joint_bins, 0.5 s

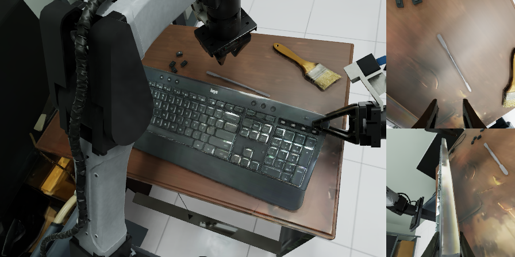R joints 3 127 83 -62 -73 -56, 355 -52 99, -13 95 -28, 66 -13 -74, 24. L joints -11 127 119 -74 -5 -61, 454 156 125, 13 6 -99, 76 -65 6, 32. Camera 72 9 570, 39 31 -87, 35 -92 -17

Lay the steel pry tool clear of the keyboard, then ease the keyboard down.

129 136 127 165 153 197 64 130 92 102 138 126 195 115
